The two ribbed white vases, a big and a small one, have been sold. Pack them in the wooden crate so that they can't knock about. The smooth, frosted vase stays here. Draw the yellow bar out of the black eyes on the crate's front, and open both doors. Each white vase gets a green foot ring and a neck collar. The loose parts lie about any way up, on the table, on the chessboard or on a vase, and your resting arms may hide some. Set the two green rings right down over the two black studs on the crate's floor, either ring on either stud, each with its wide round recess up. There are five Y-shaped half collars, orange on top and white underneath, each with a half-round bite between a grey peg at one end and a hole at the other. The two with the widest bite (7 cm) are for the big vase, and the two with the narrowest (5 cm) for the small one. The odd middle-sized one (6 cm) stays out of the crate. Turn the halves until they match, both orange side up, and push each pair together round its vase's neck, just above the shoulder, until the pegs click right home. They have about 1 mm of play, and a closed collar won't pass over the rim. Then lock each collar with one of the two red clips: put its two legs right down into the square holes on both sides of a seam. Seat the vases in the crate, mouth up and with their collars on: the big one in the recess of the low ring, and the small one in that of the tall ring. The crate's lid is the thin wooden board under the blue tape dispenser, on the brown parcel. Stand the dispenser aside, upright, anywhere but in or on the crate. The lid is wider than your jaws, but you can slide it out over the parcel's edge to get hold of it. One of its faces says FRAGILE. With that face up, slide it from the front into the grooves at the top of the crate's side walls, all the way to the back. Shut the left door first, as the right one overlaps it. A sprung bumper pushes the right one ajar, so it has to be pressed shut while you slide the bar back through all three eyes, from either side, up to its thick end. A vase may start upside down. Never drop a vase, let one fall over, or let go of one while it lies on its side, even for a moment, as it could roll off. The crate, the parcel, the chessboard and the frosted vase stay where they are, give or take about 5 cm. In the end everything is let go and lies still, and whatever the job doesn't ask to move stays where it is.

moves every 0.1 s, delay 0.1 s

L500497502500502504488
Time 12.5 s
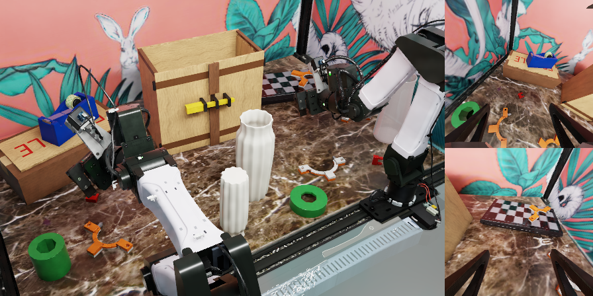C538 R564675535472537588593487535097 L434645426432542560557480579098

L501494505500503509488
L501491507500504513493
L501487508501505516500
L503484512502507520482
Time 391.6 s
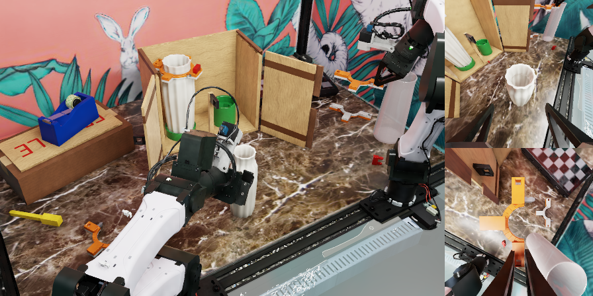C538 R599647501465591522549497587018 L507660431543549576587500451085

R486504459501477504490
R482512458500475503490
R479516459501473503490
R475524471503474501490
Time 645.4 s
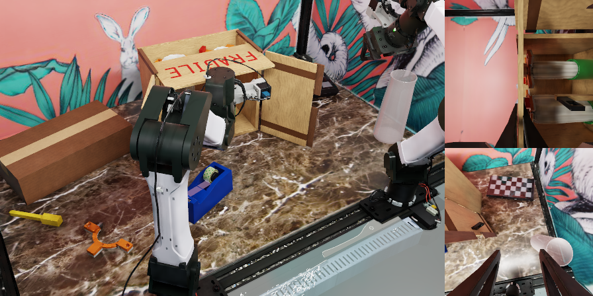C538 R594631507479580557594500535063 L499636497498500600500600500006

L494506520496502500495
L494508520496502500495
L494510520495501500495
L494511520495501500495
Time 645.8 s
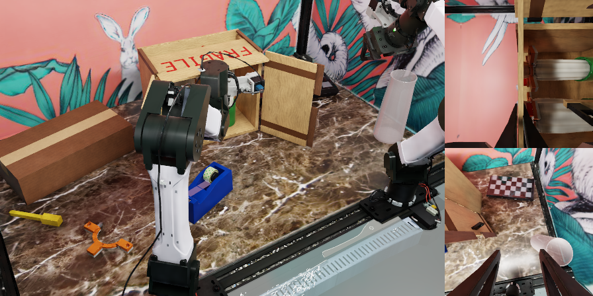C538 R594631507479580557594500535063 L495636505498500600500600500006

L494510520495501500495
L495510518496501500495
L495510516496501500495
L497510512496501500495
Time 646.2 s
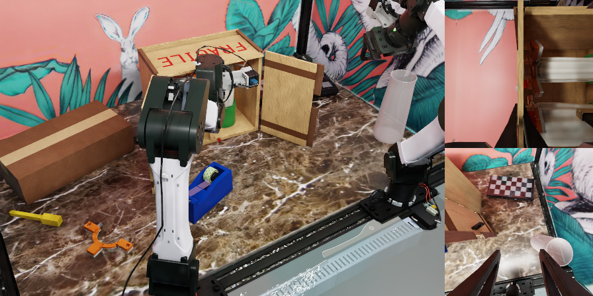C538 R594631507479580557594500535063 L493636510498500600500600500006

L498510510496501500495
L498510508496501500495
L498509508496500500495
L499509504496500500495
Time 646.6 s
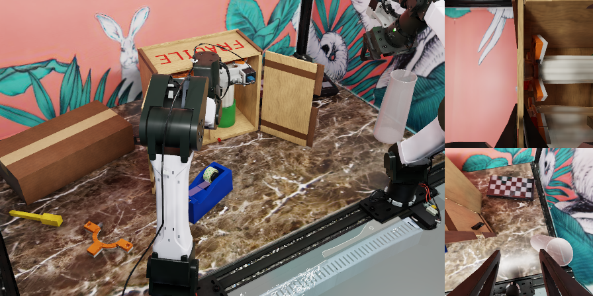C538 R594631507479580557594500535063 L491636513498500600500600500006

L500508501496500500495
L500504502498500500495
L499500503500500500495
L499500503
L500500503
L500500503
L499500503
L500500503
L500500503
L499500503
L500500503
L500500503
L499500503
L499500503
L500500503
L500500503
R493498500500493500489 L499500503500500500518
R485496501500485501489 L499499503500500500518
R472492506501480501477 L499497494501499500514
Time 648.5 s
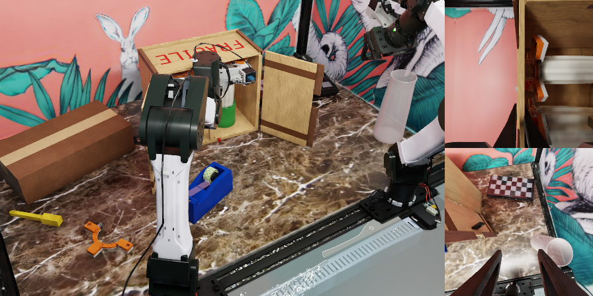C538 R593631507478580556593500537055 L491635514498499600500600501015

R462486509503476501483 L500502483
R465488509503480501491 L500502481
R463487509503481501483 L498504472497498499500
R461486509503482501483 L497507466496497498500
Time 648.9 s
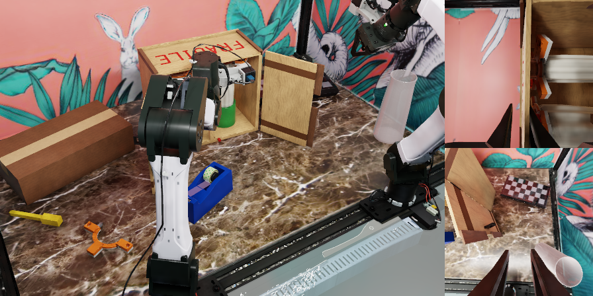C538 R584630510467580550584501554032 L491634511498498600501600502023

R456483510504481502491 L496511462495496497500
R459487509503483502487 L498513467493495495490
R465490507502484501487 L499517473490495493490
R466490505501485501494 L498520477488494492493
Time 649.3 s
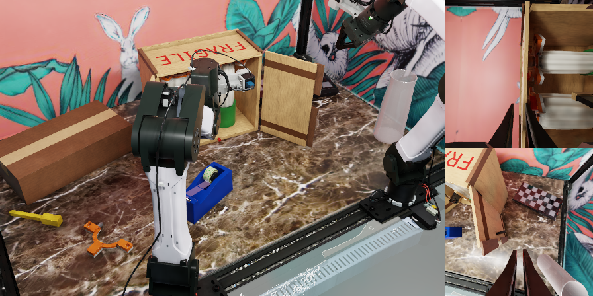C538 R572627513458579544573500568007 L490634503496499600503600501016

R466490505501484501500 L497521476487494491500
R463492503499481501496 L494513478487492487487
R462494502497478500500 L492509480485491482488
R470495504498481500500 L484511479483489479500
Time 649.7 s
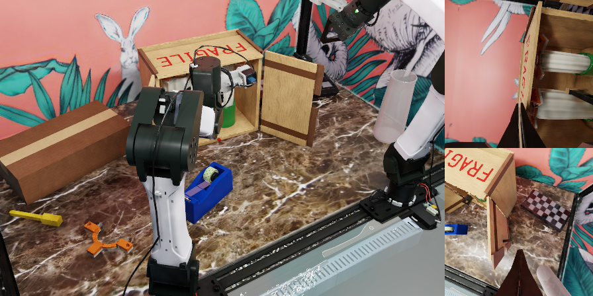C538 R562625516452579538562500579000 L490632498492504600514599498001

R479496504499485500500 L477510478482487478500
R489498500499491500500 L475511475481488477500
R493497497499494500500 L475515474479490476500
R495498495499496500500 L472518472478490476500
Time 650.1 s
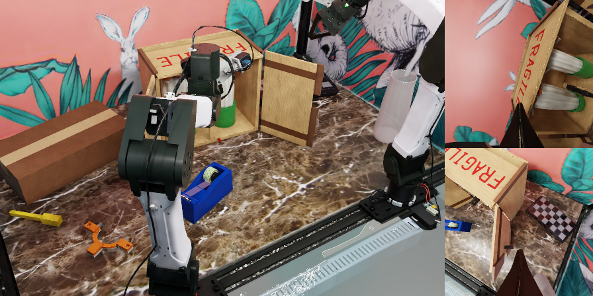C538 R556624519448580532552500585000 L485627493487514598536593492000

R496499495499496500500 L472519469477491475500
R496500495498497500500 L473520467476491475500
R496500496499497500500 L474519465476492475500
R496500496499497501500 L474519463476492475500
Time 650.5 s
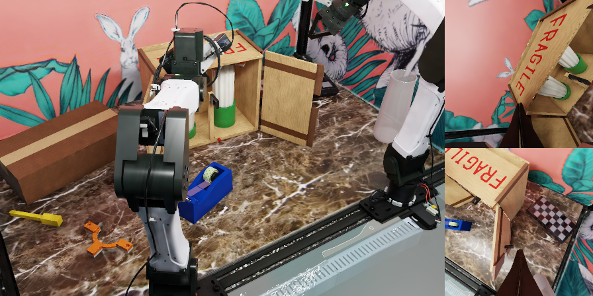C538 R556623518448580531551499586000 L475624488482528594558581487000

R496500497499497501500 L475520461476492475500
R496500497499497501500 L481525465477493478500
R496500497499497501500 L488528470478495481500
R496500497 L493531474479497483500
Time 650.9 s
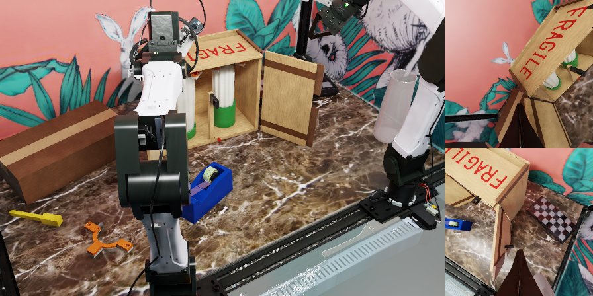C538 R556623518448580531551499586000 L465621481481543588575564485000

R496500497 L493531477480497484500
R496500497 L489527475479495482500
R496500497 L486525472478494479500
R497500497 L485522468477492476500
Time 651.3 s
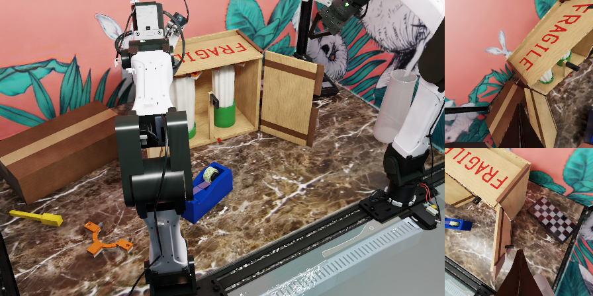C538 R556623518448580531550500587000 L460621477484553583584551484000

R497500498 L487522466477492474500
R498500499 L491524466476492472500
L495527468476493472500
L502529472478496478500
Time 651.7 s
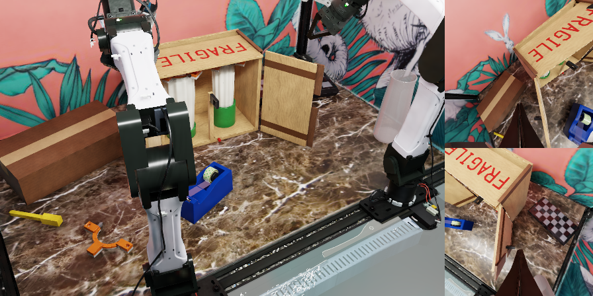C538 R555623518447579530549500587000 L451618472488564576594531489000

L504528474479496478500
L505526476480496479500
L502522479482495481500
L503521482484496485500
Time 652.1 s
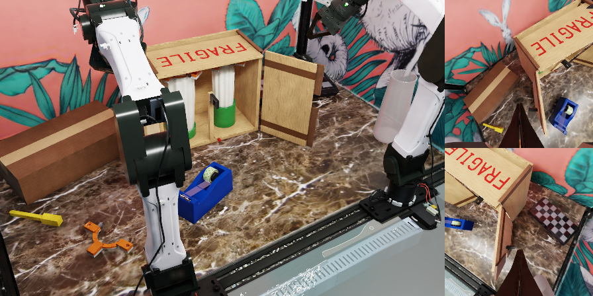C538 R555623518447579529549500587000 L448619470495572569599514492000

L505521483486498487500
L504519486487498489500
L502518487488498491500
L504517488489499492500
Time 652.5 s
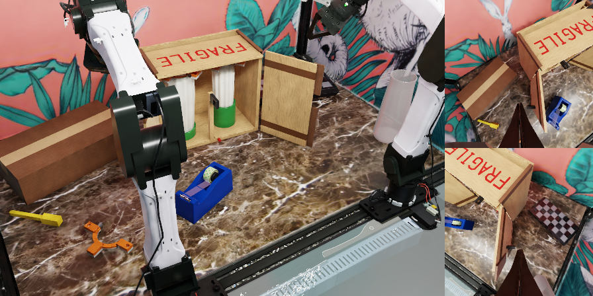C538 R555623517447580529549501587000 L446619470499575566600506496000

L506518487490499493500
L507517488491500494500
L507517488491500495500
L507517488491500495500
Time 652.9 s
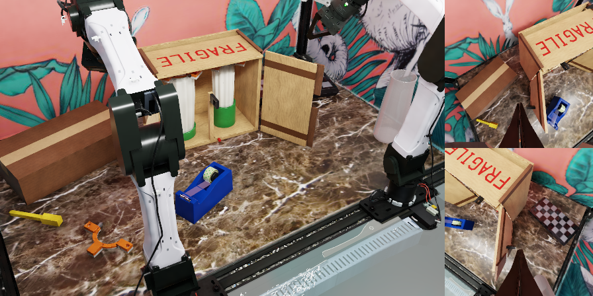C538 R555623517447580529549501587000 L445619470499575566600504497000

L507517488491500495500
L507517488491500495500
L507517488491501495500
L507517488491501495500
L507516488491501496500
L506515489492500496500
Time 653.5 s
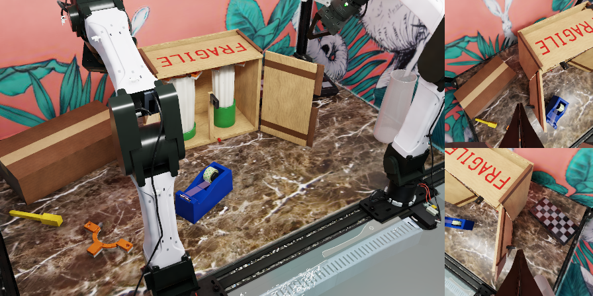C538 R555623517447580529549501587000 L445620470500576565600503497000

L506515490492500496500
L505514490492500497500
L505514490492500497500
L505514490493501497500
L505514490493500497500
L505514490493500497500
L505514490493500497500
L505514490493501497500
L505514490493501497500
L505513491493501497500
L505513491493500497500
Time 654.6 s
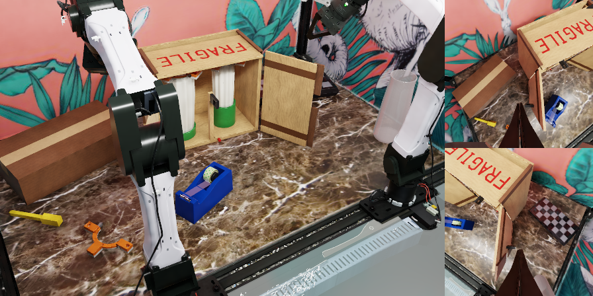C538 R555623517447580529549501587000 L446620469500577564600502497000

L504512492494500497500
L504512493494500497500
L504511493494500498500
L504511493494501498500
L504511493494501498500
L504511493495501498500
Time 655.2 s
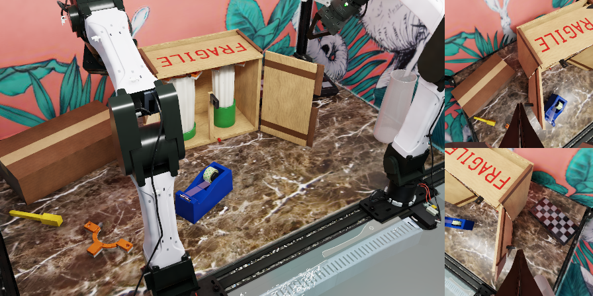C538 R555623517447580529549501587000 L446621469501577564600502497000

L504511494495500498500
L503511494495500498500
L503511494495500498500
L503511494495501498500
L503511494495501498500
L503511494495501498500
L503511494495500498500
R494503503499507500500 L503511494495500498500
R488506506498513501500 L503510494495500498500
R476510502497516501500 L503510494495500498500
R469514499495517500500 L503510494495501498500
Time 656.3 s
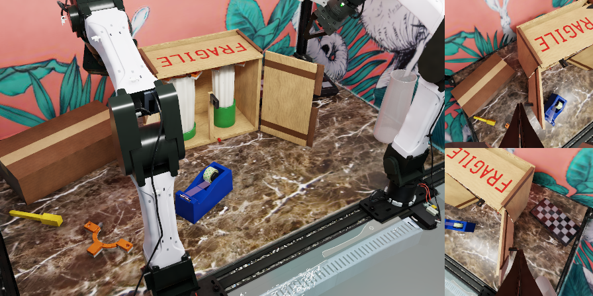C538 R552623517447579530551502586000 L446621468501577563600501497000

R478514500495515500500 L503510494495501498500
R477509501497515500500 L503510495495500498500
R475504500499515501500 L503509495496500498500
R466500496501514502500 L503509495496500498500
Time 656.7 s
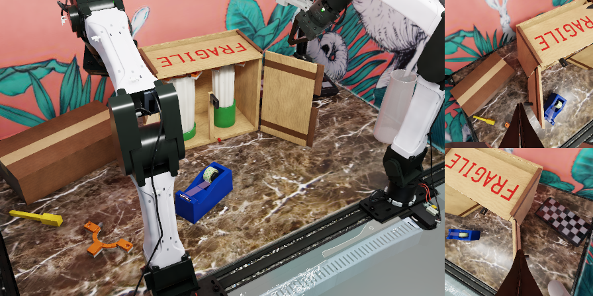C538 R542626513449580531558506581000 L446621468501578563600501497000

R474498499501512502500 L503509495496500498500
R475498502502513502500 L503509495496501498500
R473500501503513502500 L503509495496501498500
R466503497503512501500 L503509495496500498500
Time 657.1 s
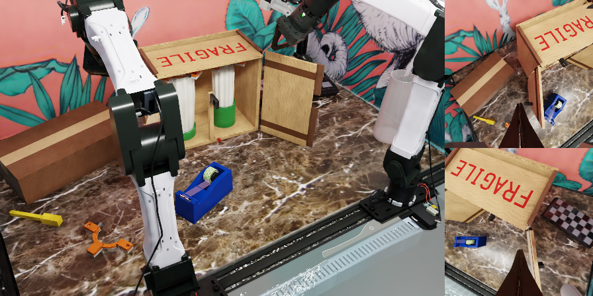C538 R531627509451581532562507578000 L446621468501578563600501497000

R472503498502510501500 L503509495496500498500
R473504501503511500500 L502509495496500498500
R473504501504512500500 L502509495496500498500
R466505496504512500500 L502509495496500499500
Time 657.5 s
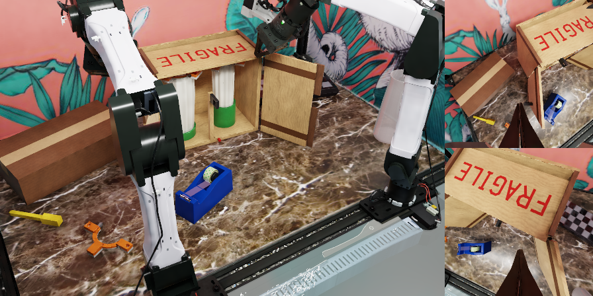C538 R520629505453581534565506576000 L446621468501578563600501497000

R473505498503510500500 L502509495496500499500
R476508499503510499500 L502509495496500498500
R477511498504510498500 L502509495496500498500
R471513493504509496500 L502509495496500499500
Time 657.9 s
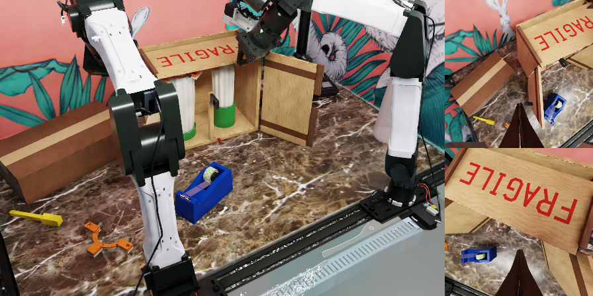C538 R510633500456582536568505573000 L446621468501578563600501497000

R478513494503507496500 L502509495496500499500
R479514499503507496500 L502509495496500498500
R481514504503507496500 L502509495496500498500
R482508514503505497500 L503509495496500498500
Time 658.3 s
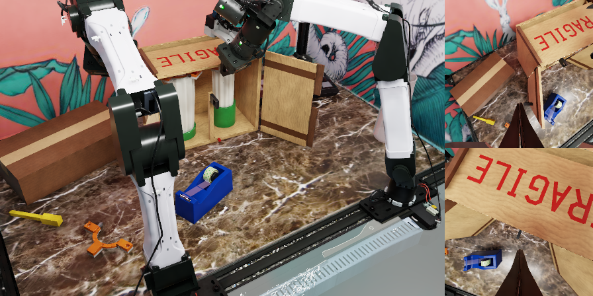C538 R500637496459583537569502572000 L446621468501578563600501497000

R487507521502503497500 L503509495496501499500
R497505523502503497500 L502509495496500499500
R502502520502502498500 L502509495496500498500
R504502518501502498500 L503509495496500498500
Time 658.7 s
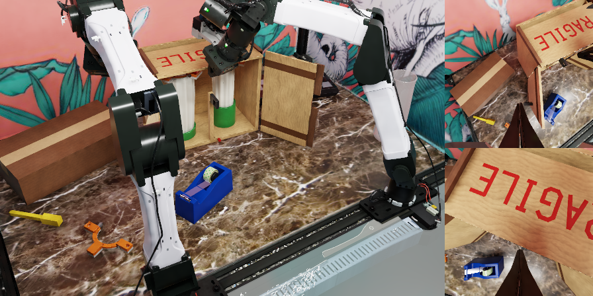C538 R493639498459583538569501572000 L446621468501578563600501497000

R502503516501502498500 L502509495496500498500
R500504516501502498500 L502509495496500498500
R501505516501502497500 L502509495496500499500
R500504518502503498500 L503509495496500498500
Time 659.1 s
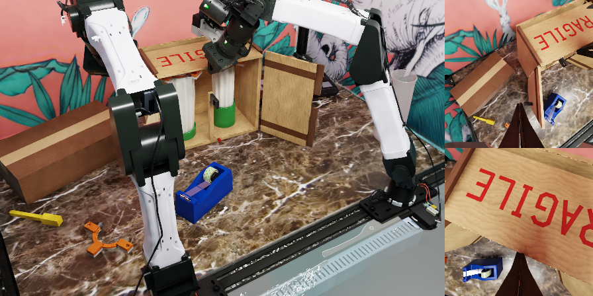C538 R493639500459583537569502572000 L446621468501578563600501497000

R500503520502503498500 L503509495496501498500
R501502518502504499500 L502509495496500498500
R502502515502504499500 L502509495496500499500
R507495506504505501500 L502509495496500498500
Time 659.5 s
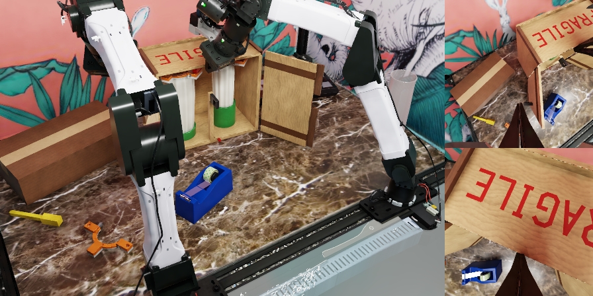C538 R492639503459583537569502572000 L446621468501578563600501497000

R510488499505507504500 L502509495496500498500
R513490494505506503500 L502509495496500498500
R514487492505505503500 L502509495496500499500
R512484492505503503500 L502509495496500499500
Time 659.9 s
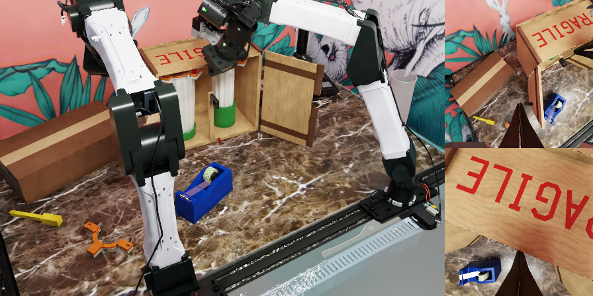C538 R493641501461584538570500571000 L446621468501578563600501497000

R510488496504503503500 L502508496496500499500
R510493499504503501500 L502507496497500499500
R509495499503503501500 L502506496497500499500
R508495498503503501500 L502506496497500499500
